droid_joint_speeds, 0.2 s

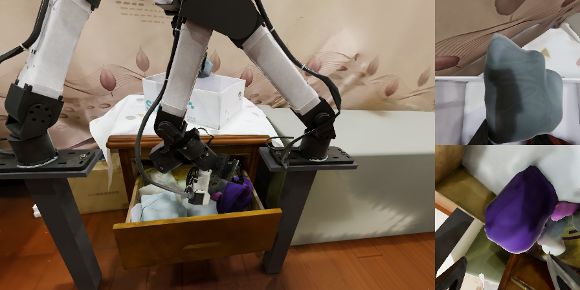R joints 82 139 67 -58 12 -51, 60 -116 143, 12 -64 -76, 69 60 -40, 91. L joints -42 122 109 -45 -6 -9, 414 -37 385, 46 -27 -84, -51 -86 -1, 42. Camera -410 -2 523, 86 -14 -49, -13 -99 6

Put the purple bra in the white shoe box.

[0.02, 0.06, -0.33, 0.42, 0.01, -0.06, 0.01, 0.01, 0.01, -0.43, 0.43, 0.00, 0.03, 0.60]
